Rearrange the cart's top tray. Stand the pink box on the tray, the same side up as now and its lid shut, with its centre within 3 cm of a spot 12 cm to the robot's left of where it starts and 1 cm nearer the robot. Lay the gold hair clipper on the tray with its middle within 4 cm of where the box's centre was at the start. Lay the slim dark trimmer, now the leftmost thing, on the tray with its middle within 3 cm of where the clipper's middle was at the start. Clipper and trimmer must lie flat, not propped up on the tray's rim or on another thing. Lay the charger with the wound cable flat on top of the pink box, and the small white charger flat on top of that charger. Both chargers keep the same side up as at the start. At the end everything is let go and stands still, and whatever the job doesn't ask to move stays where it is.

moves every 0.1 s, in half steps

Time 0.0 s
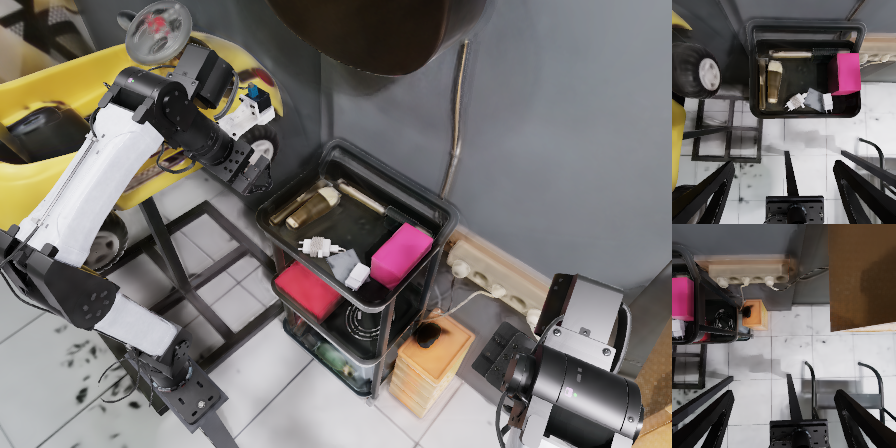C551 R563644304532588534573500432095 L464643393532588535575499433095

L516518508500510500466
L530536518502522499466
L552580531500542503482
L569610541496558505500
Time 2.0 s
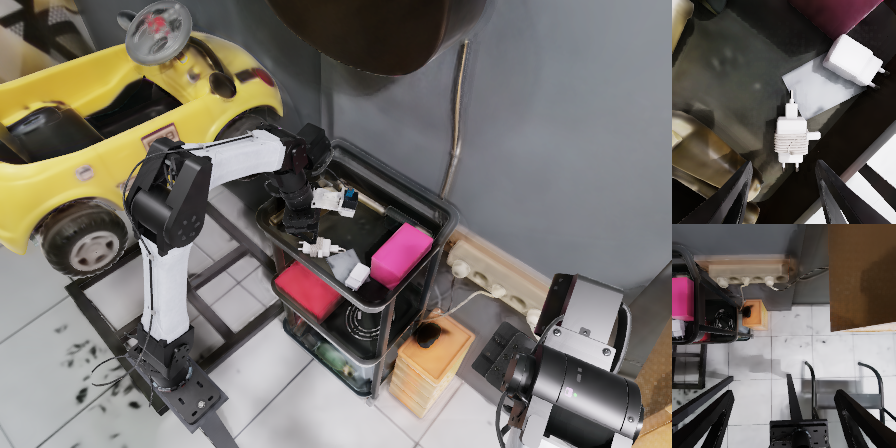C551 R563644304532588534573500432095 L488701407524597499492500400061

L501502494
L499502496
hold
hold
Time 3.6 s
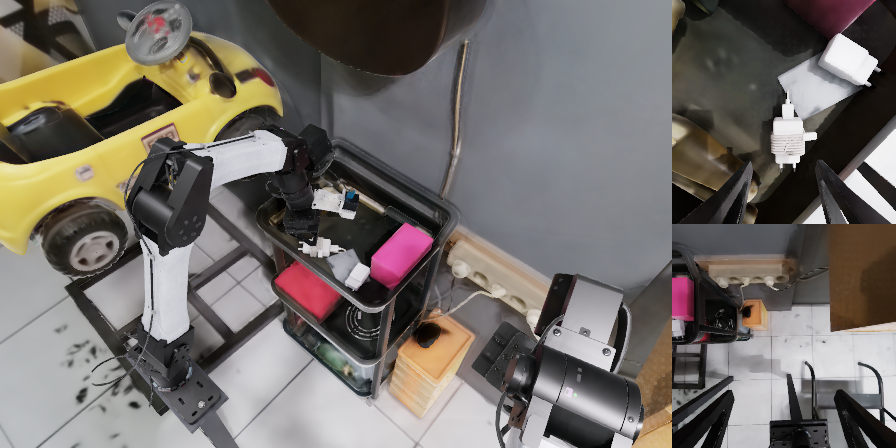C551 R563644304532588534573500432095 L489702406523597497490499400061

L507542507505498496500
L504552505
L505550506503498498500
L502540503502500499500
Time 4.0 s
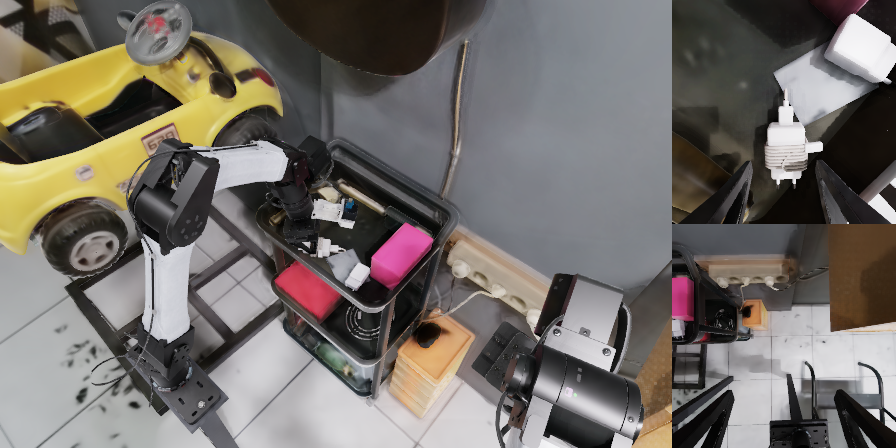C551 R563644304532588534573500432095 L488708405523597498490500400061

L501532502500500500500
L500522500
L498518497
L495514494
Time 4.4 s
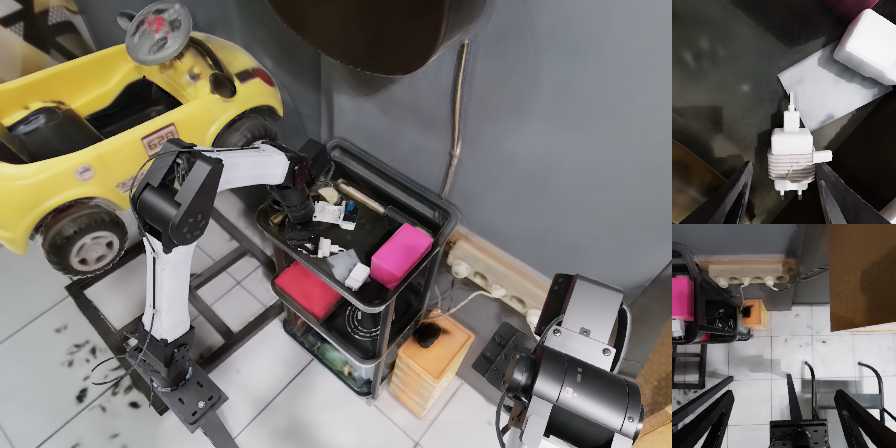C551 R563644304532588534573500432095 L489710406524597499490501400061

L495514494
L494514492
L494512492
L494510492
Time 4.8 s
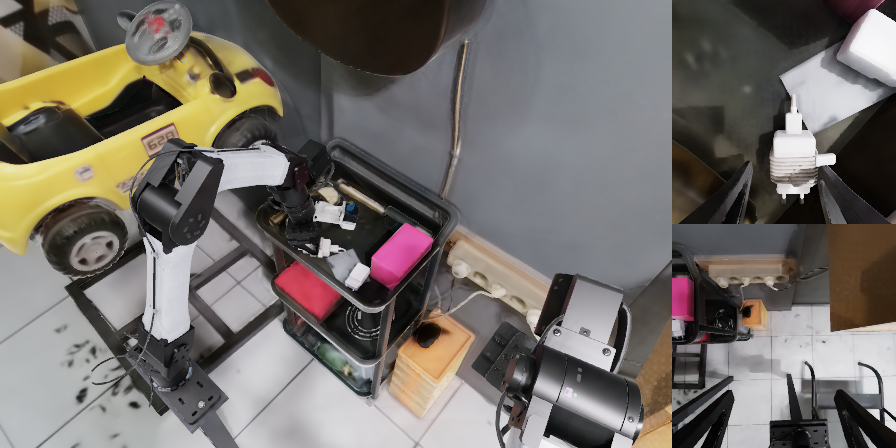C551 R563644304532588534573500432095 L489711407525597500490502401061

L493508493
L493508493495500504466
L493508493495500504466
L496502498498500501482
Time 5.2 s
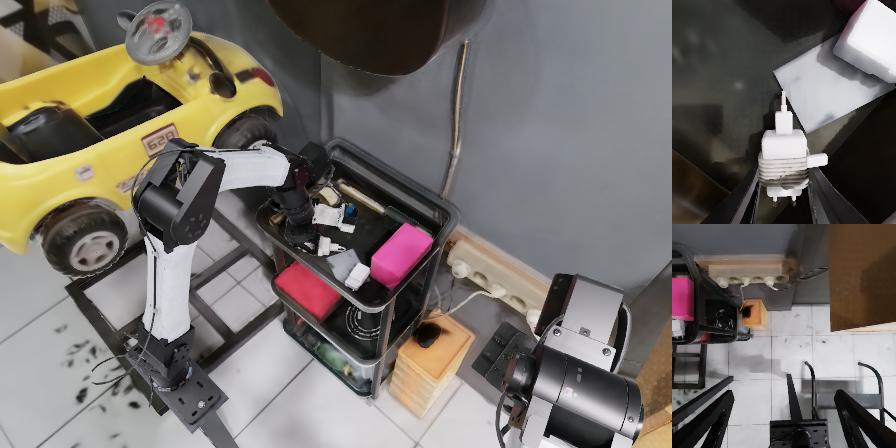C551 R563644304532588534573500432095 L489712405523597498490500400043

L501500502500500500485
L501500502500500500485
L501500502500500500485
L494478495497500502490
L488454487495500506490
L512412482496484508490
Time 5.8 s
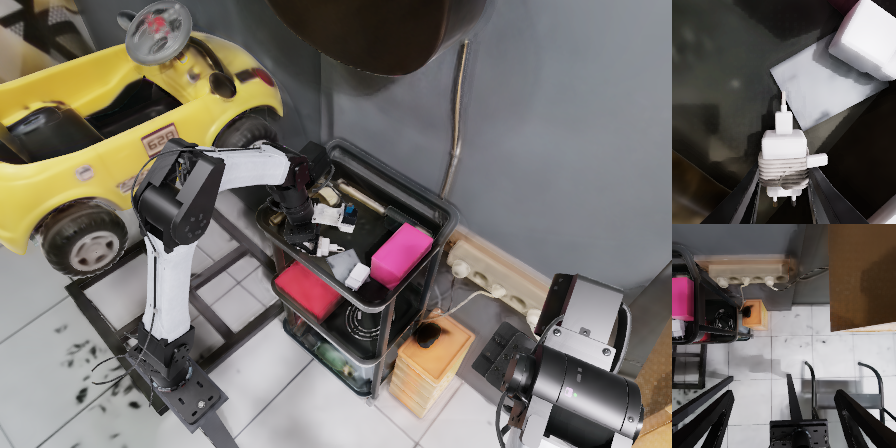C551 R563644304532588534573500432095 L488710404521598495491497400043

L538376480500468507490
L580356482508444501490
L607348484516424496490
L622378481518406494490
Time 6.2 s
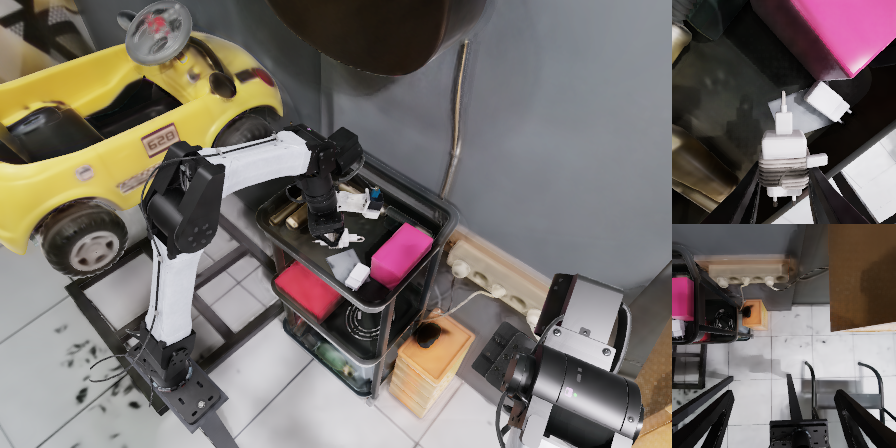C551 R563644304532588534573500432095 L501694399518598500511498401043

L626408480517392493490
L622448478512386496490
L617474477506386498490
L597478487505402494490
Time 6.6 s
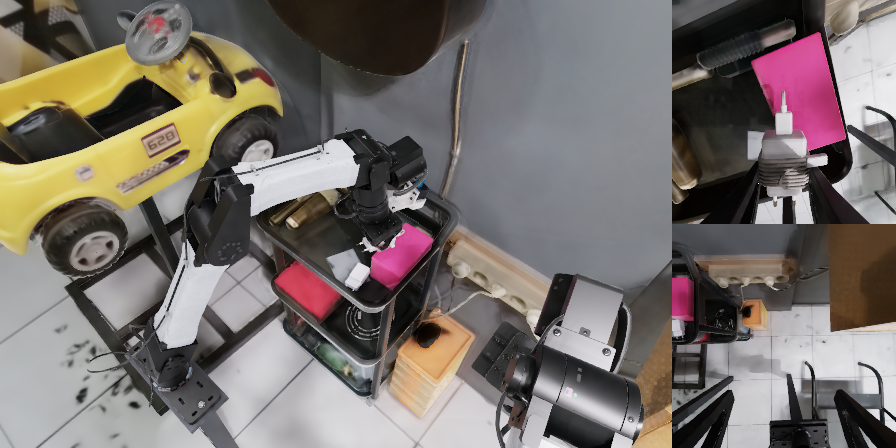C551 R563644304532588534573500432095 L521689392514598510548502412043

L578468496506420488490
L542460507506444488490
L518458519509462489490
L504464522509476491490
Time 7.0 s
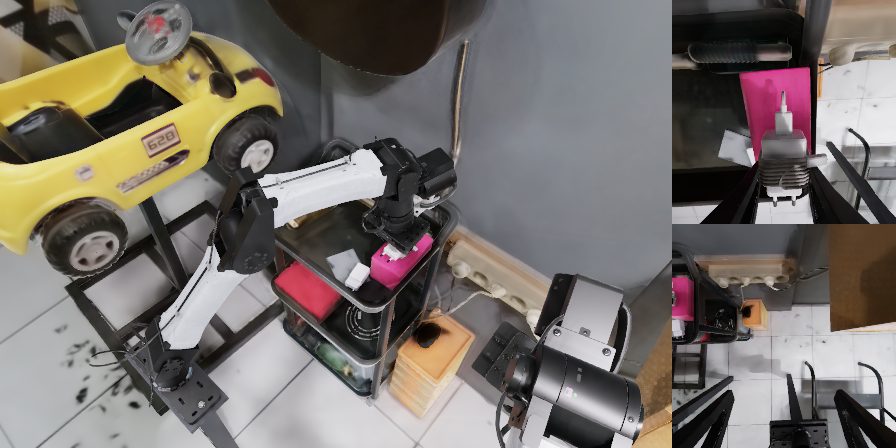C551 R563644304532588534573500432095 L531689388511599512572501430043

L502468520510486493490
L508466521510490490490
L509466523512494489490
L510470520510496490490
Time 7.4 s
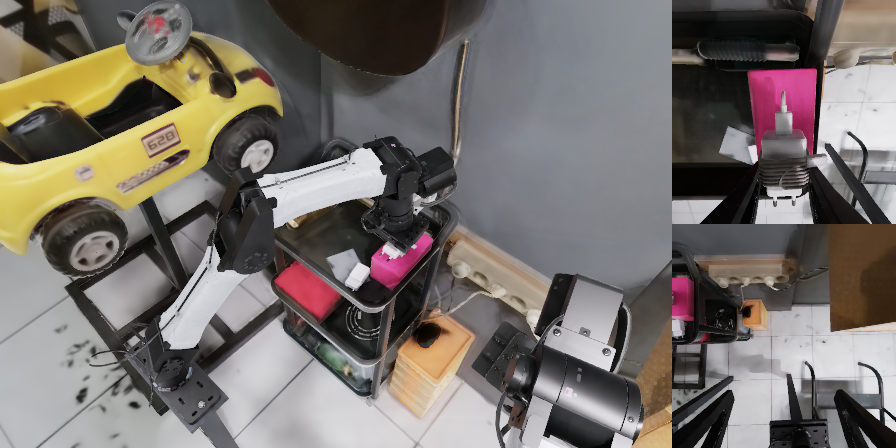C551 R563644304532588534573500432095 L531689389511598514574502433043

L509474516509498491490
L507476513507498493490
L506480508505500494490
L502484503
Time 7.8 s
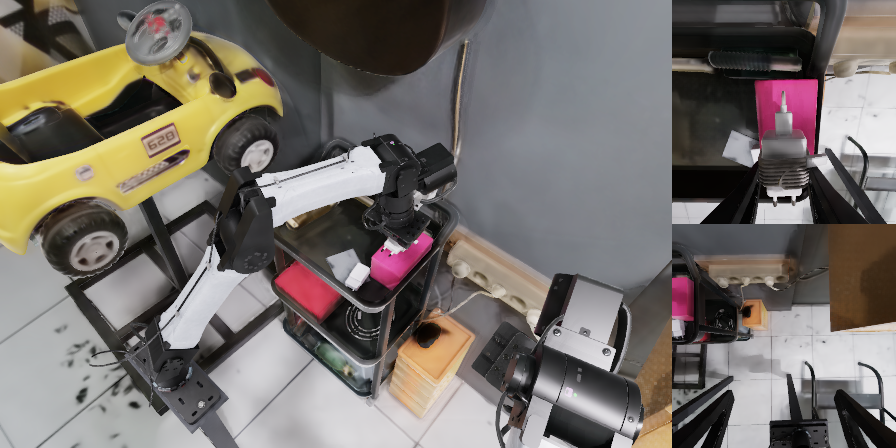C551 R563644304532588534573500432095 L532687391512598517575502434043

L502486499
L502486499
L502488499
L500492497
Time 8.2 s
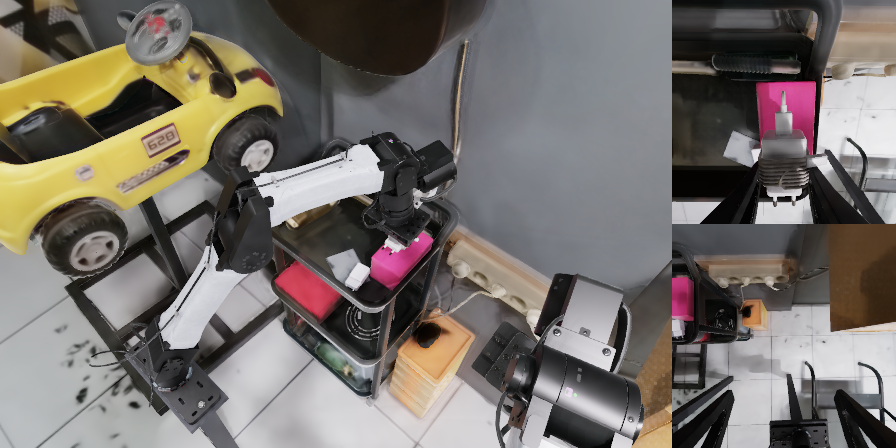C551 R563644304532588534573500432095 L532686391514597518575502434043

hold
hold
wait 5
L509520523499496498490
L520536545500494497490
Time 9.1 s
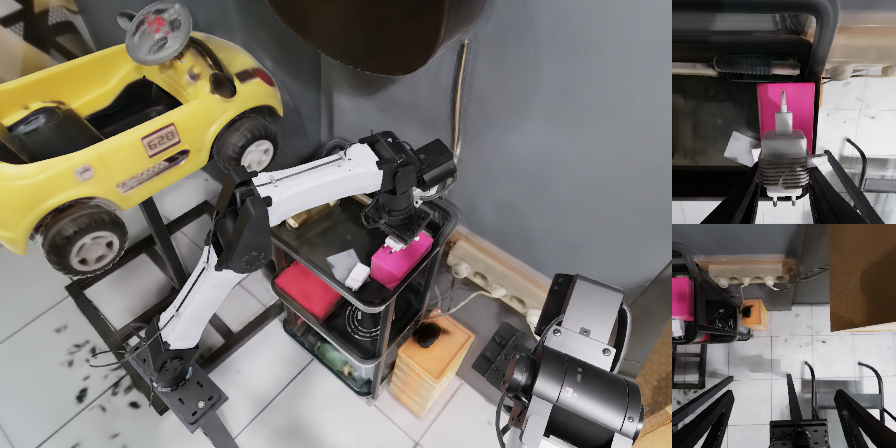C551 R563644304532588534573500432095 L532685392515597519575501434043

L518546546500494497490
L514566539
L503572518495498506490
L500572503494500509490
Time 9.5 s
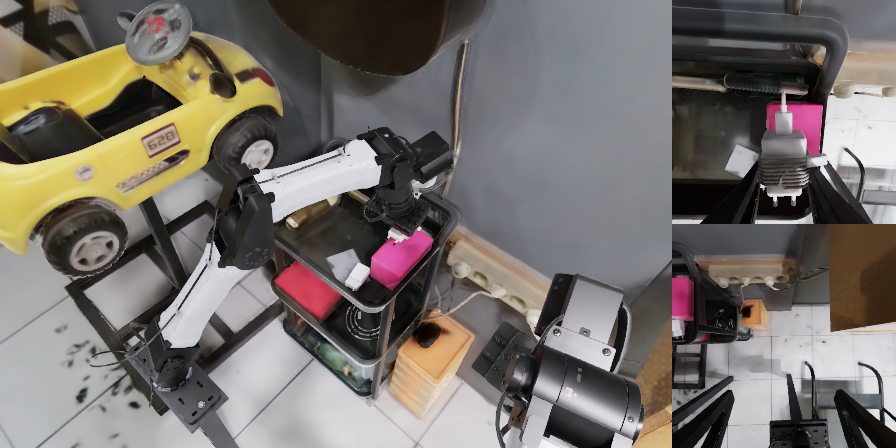C551 R563644304532588534573500432095 L534686397518596521577499437043

L502564486493504510490
L506558474493506510490
L505550476494506509490
L504546482494504509490
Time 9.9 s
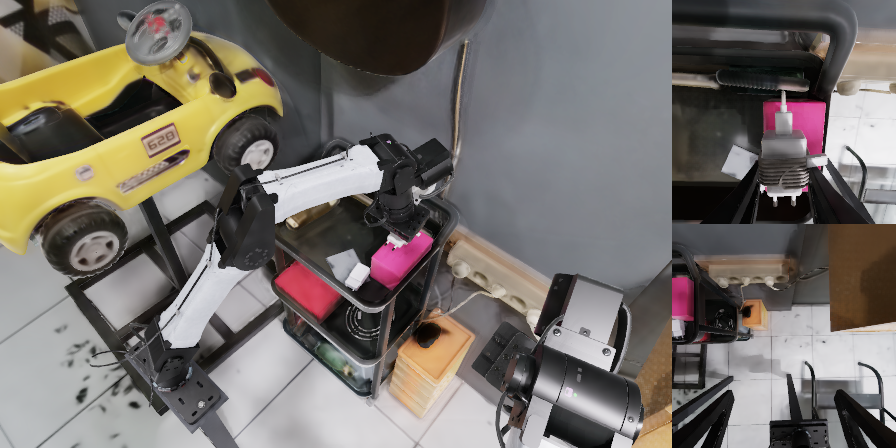C551 R563644304532588534573500432095 L534689396517597520577500436043

L501540487495502506490
L500538493495502506490
L498538494495502506490
L499534496495502506490
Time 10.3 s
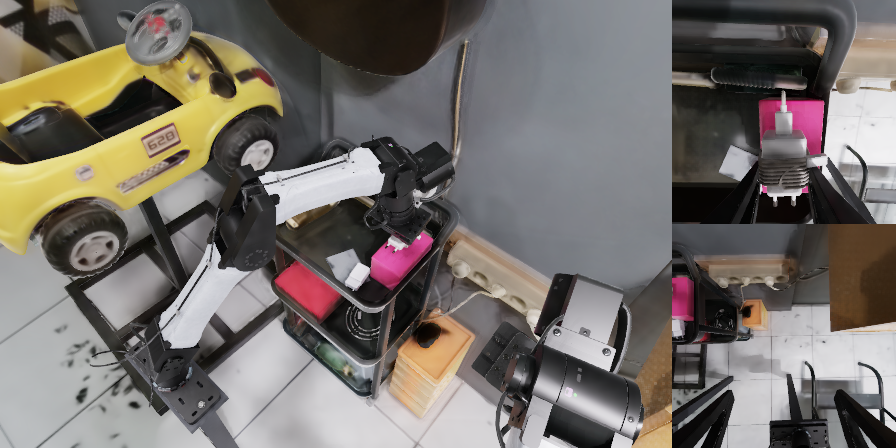C551 R563644304532588534573500432095 L534690395516597520577500436043

L498532494495502506518
L499528496496500505518
L499524496496500505514
L499516496
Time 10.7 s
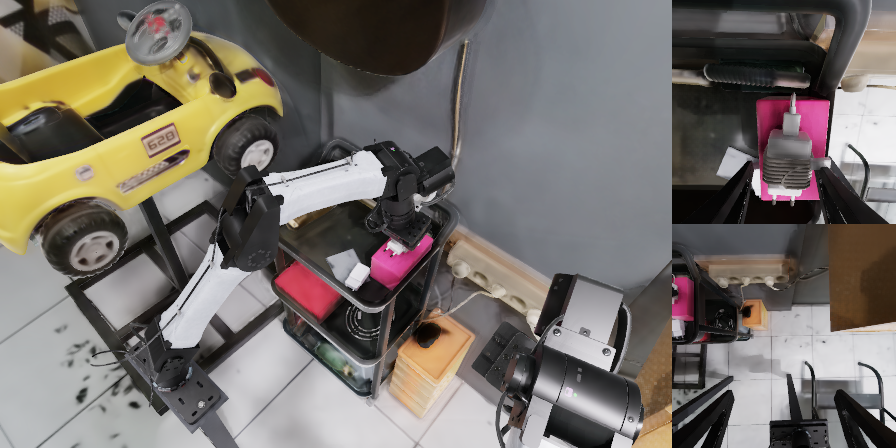C551 R563644304532588534573500432095 L534694395514597519576501436059

L499508496
L499500496
L493478493498500504500
L486458491497500507500
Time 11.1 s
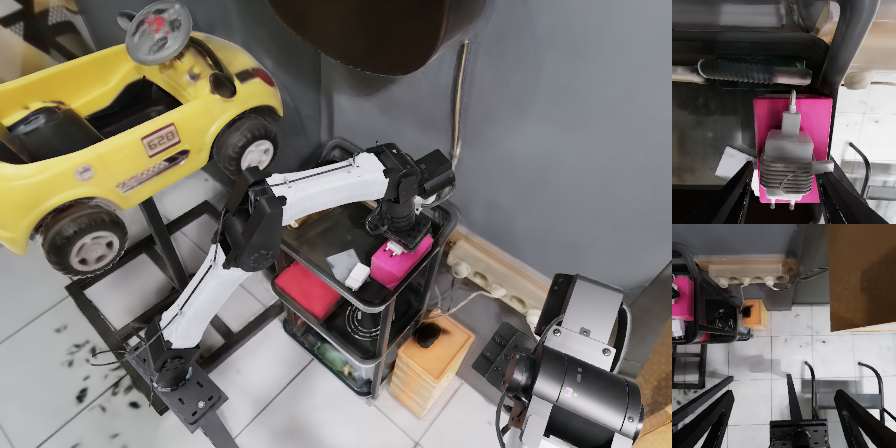C551 R563644304532588534573500432095 L534694395513598518576502435059

L480416492503496500500
L473386493508494494500
L438400478509488491500
L408406468508482487500
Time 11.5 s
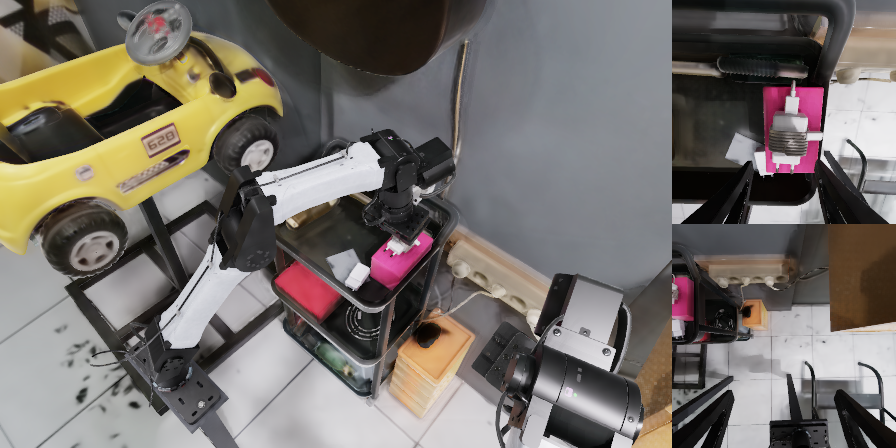C551 R563644304532588534573500432095 L529686392512598517577502436059

L403460469508480484495
L429514484510480480495
L463576500509484486500
L487606509507486490500
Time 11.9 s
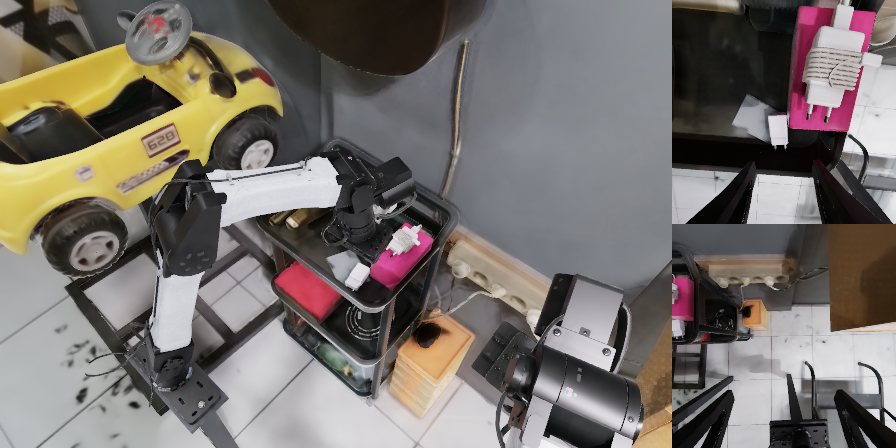C551 R563644304532588534573500432095 L513692384511598516581501441055

L498584514507488493500
L495556514508490494500
L502520516508492494500
L502506516506494495500
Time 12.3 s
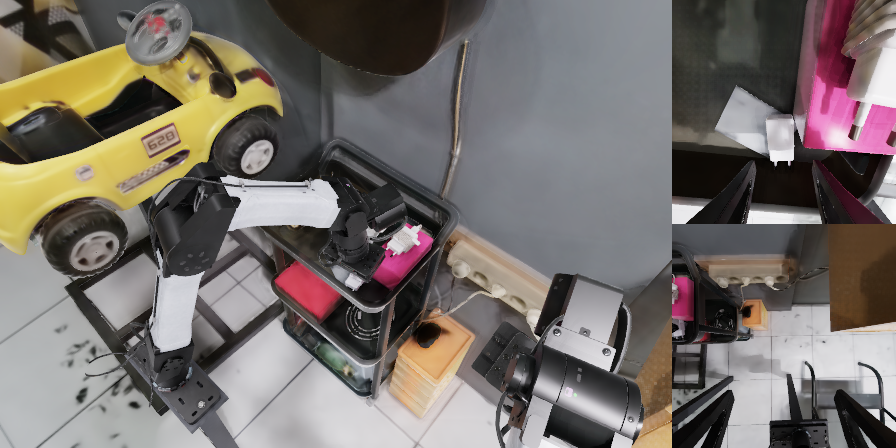C551 R563644304532588534573500432095 L512703383510598516582501443055

L503494518506494495500
L501494514506494498500
L498494514506494498500
L495494514504494499500
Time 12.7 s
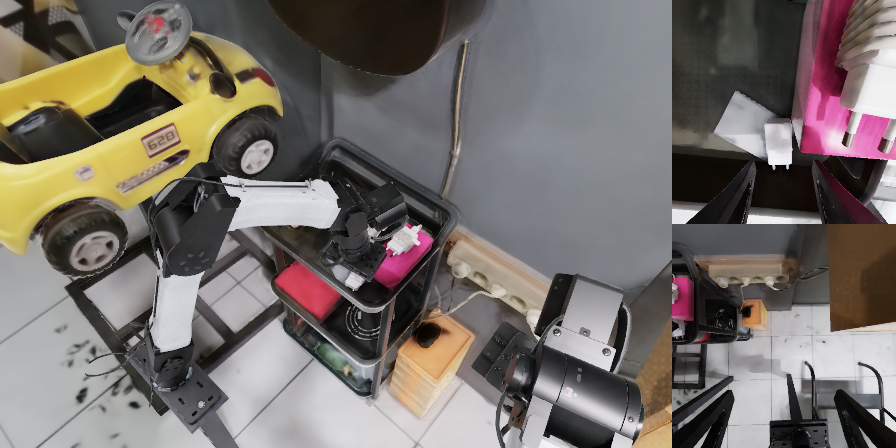C551 R563644304532588534573500432095 L513703384512598518583500444055

L495494511504496499500
L494496509
L496496505
L497496502
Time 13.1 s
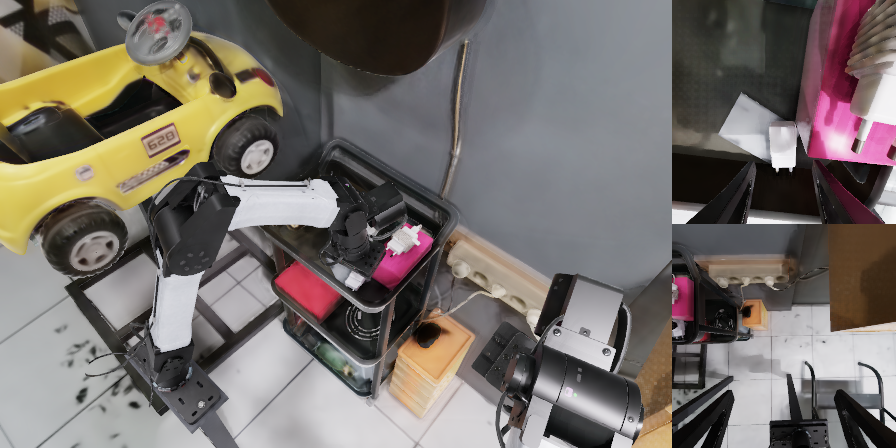C551 R563644304532588534573500432095 L512703385511598519583501445055

L500494500
L500494500
L500494500
L500494500
L500494500
L500494500
L502494499
L502496499
hold
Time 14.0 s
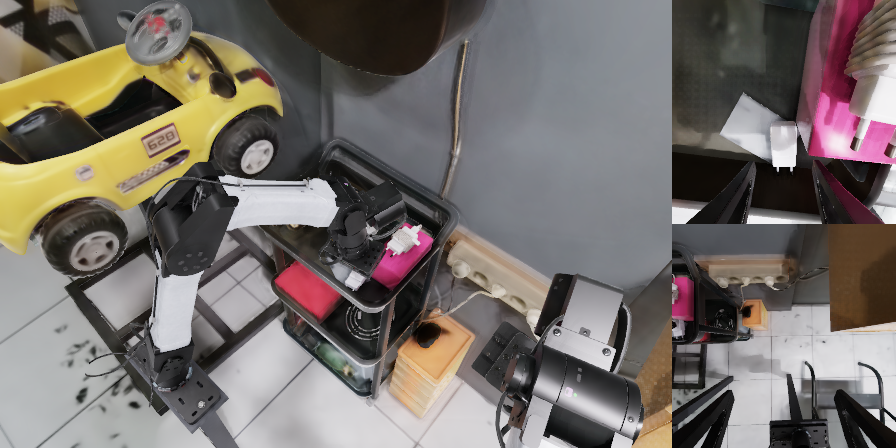C551 R563644304532588534573500432095 L512703385512597520583501445055

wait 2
L507520503500498497500
L513540508502496496500
L509552506
L508558504
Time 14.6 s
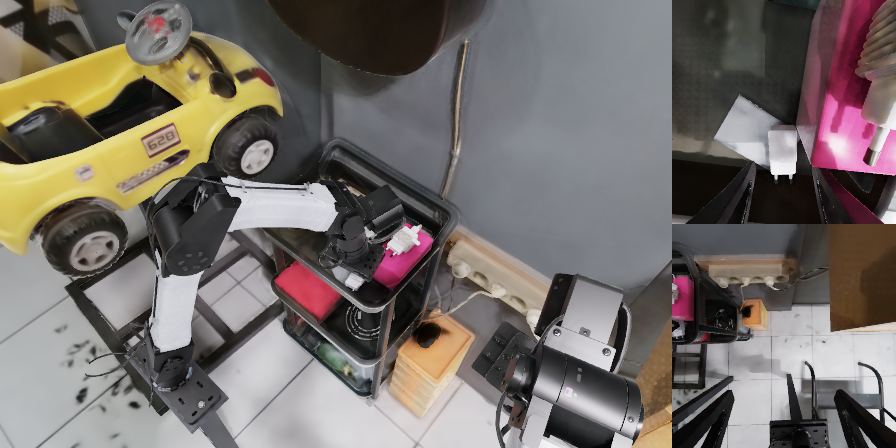C551 R563644304532588534573500432095 L512706385513597521584500446055

L501556502500498503500
L500552500496498505500
L500542500496498505500
L500534500
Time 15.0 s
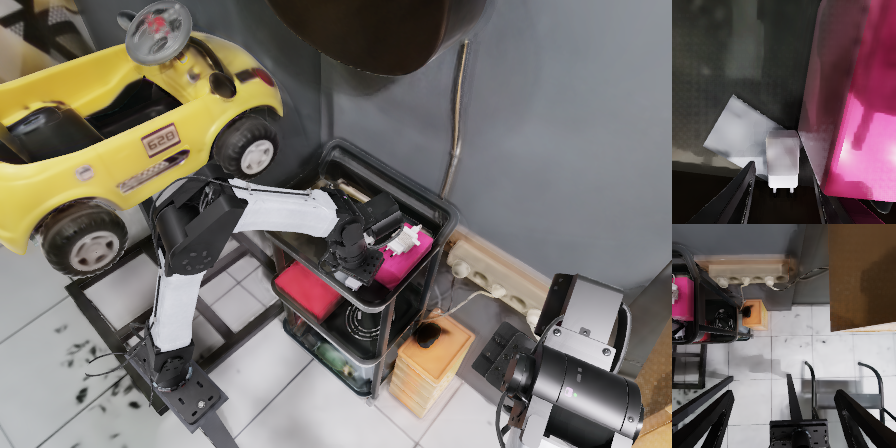C551 R563644304532588534573500432095 L512710385514597521584500446055

L497530500
L497528500
L496528498497500507500
L496528498497500507500
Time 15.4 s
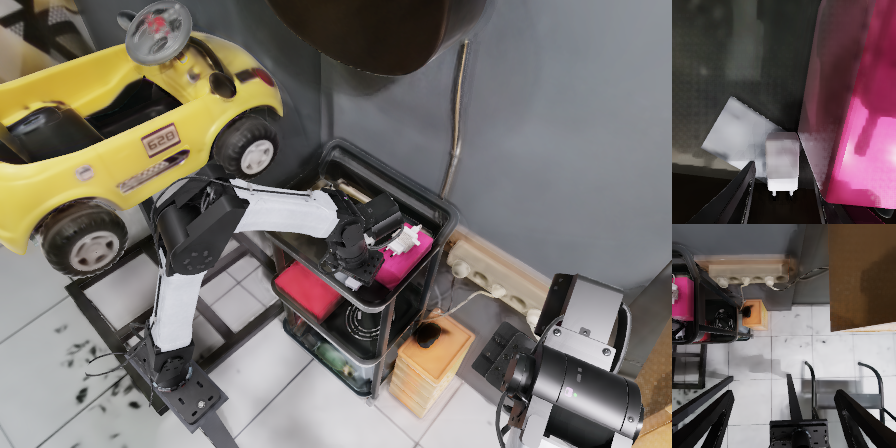C551 R563644304532588534573500432095 L513711385513597521584500446055

L496524498
L497514500
L500504500500500500460
L501500502500500500460
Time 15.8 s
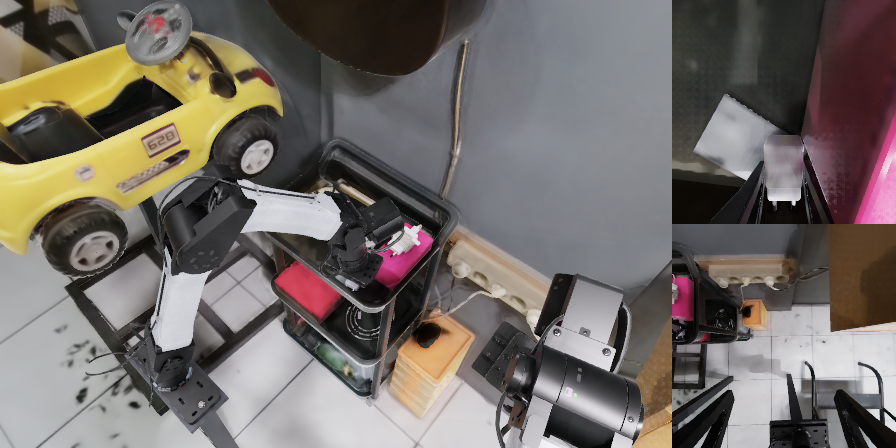C551 R563644304532588534573500432095 L512713385511597520584501446033

L500500500500500500480
L500500500500500500486
L500500500500500500486
L500500500500500500486
L488476494496498505490
L476452488494498512490
L472398485492498513490
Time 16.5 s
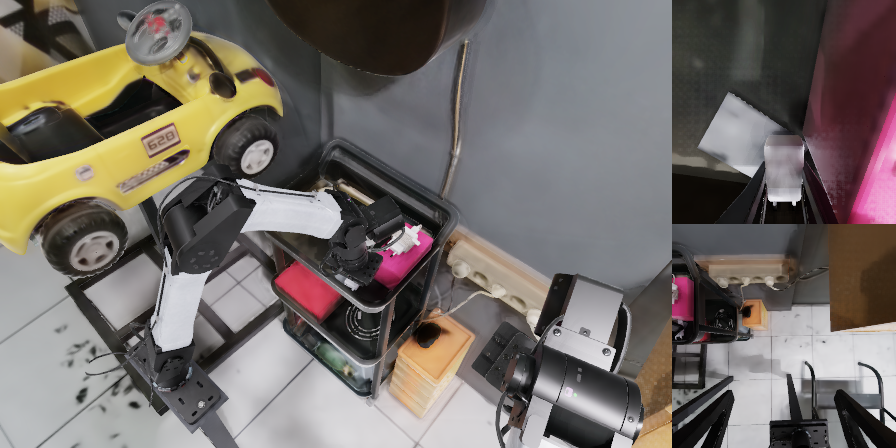C551 R563644304532588534573500432095 L512711385509598519585502447031

L470350482492498513490
L484314484495502506490
L497296485497506502490
L550342498499520498490
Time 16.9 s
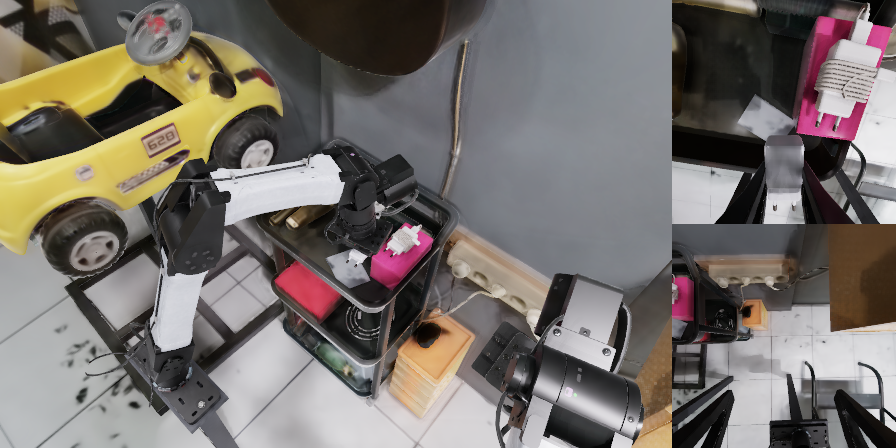C551 R563644304532588534573500432095 L515684387510597520585502447031

L593400509497532500490
L595474523495530506490
L576516527493524510490
L527514507493516510490
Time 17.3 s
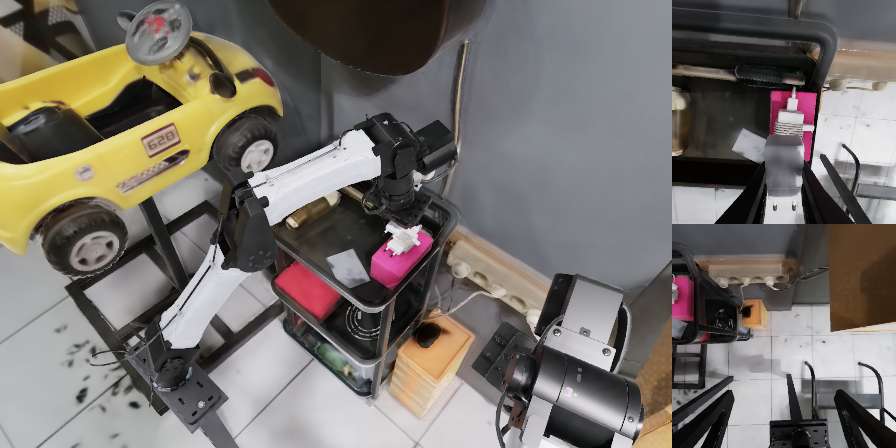C551 R563644304532588534573500432095 L533678395515597521579501439031

L501492494494510505490
L486480481495508504490
L491478484497506500490
L497478490498506497490
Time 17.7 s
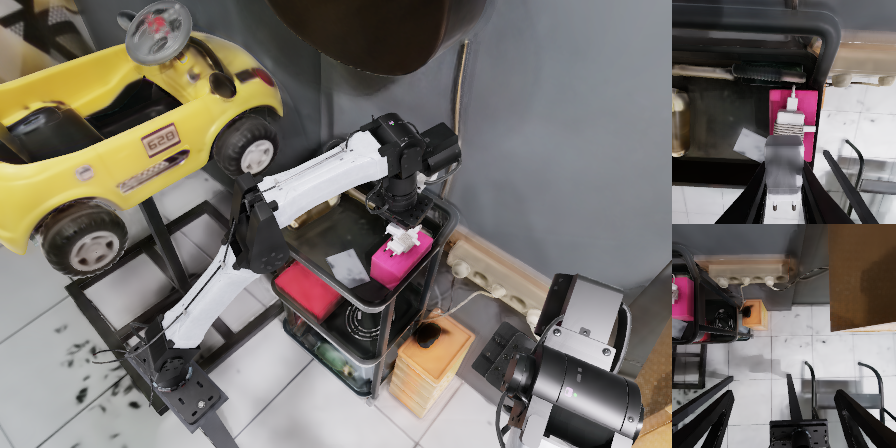C551 R563644304532588534573500432095 L532679394511598519578503437031

L500478490499506496490
L501478492499504496490
L503482493499504496490
L502482496
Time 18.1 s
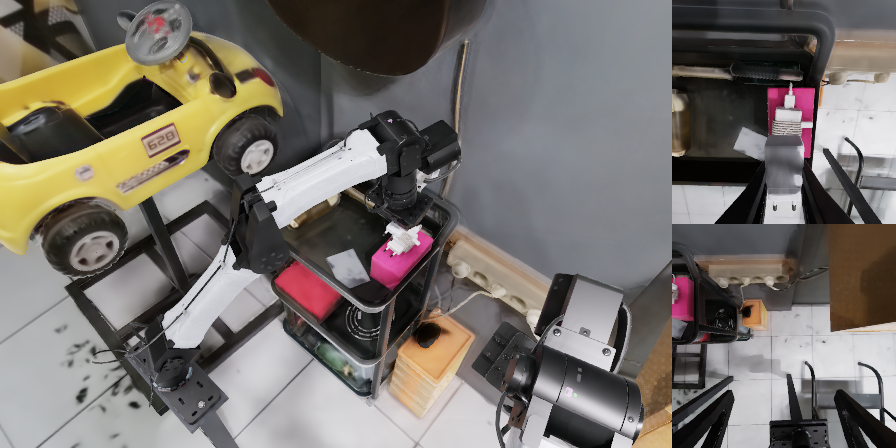C551 R563644304532588534573500432095 L532678393512598518576502435031

L500490497
L499492498
L500494500
L500494500
L500494500
L500494500
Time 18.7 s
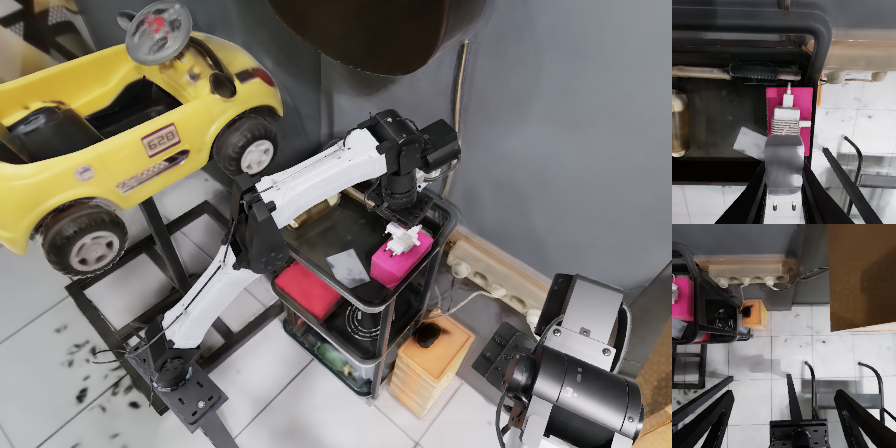C551 R563644304532588534573500432095 L532677393513598517576501435031

L498494501
L500496500
L500500500
L501504502
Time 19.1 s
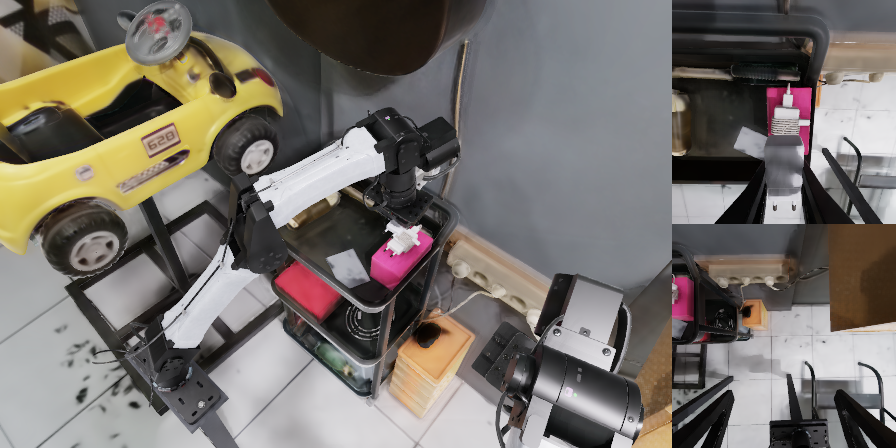C551 R563644304532588534573500432095 L532676393514597518576501435031

L501504502
L501504502
L500504500
L500506500
L500506500
L500506500
L515516521504508492490
L531526539508518487490
L525532538508516487490
L516526536508510487490
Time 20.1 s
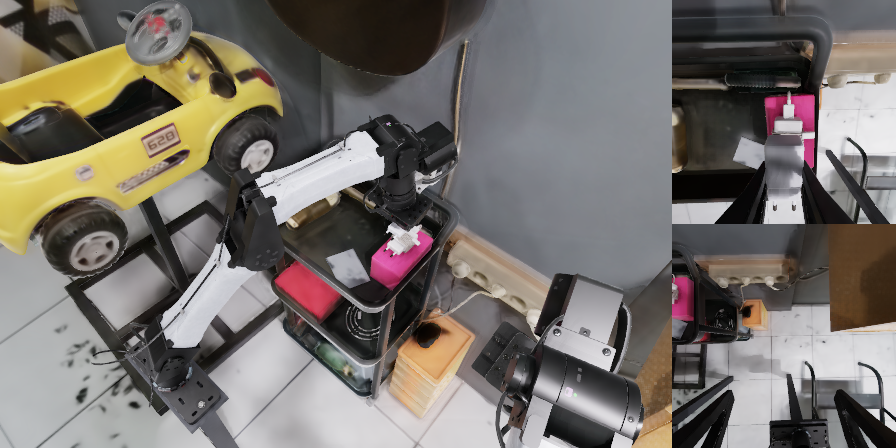C551 R563644304532588534573500432095 L533682396516597517573501431031

L504522516506504491490
L505512506504504492490
L513518493500504497490
L519532482498506501490
